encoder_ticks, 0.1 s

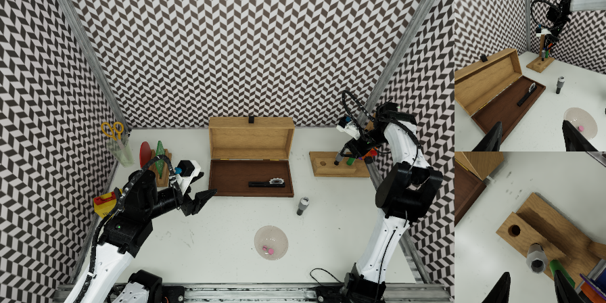R joints -19 124 118 -70 -22 -54, 472 -391 153, 33 28 -90, 63 -77 -1, 45. L joints -20 44 45 -17 34 11, 236 125 305, 56 -79 -26, -82 -58 -1, 64. Camera -119 57 879, 63 1 -77, 0 -100 -2
1835,3454,3394,1257,1798,1431,45,1824,2550,2556,1851,2429,2174,64

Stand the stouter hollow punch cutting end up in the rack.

1826,3348,3298,1247,1771,1339,46,1824,2550,2556,1851,2429,2174,65
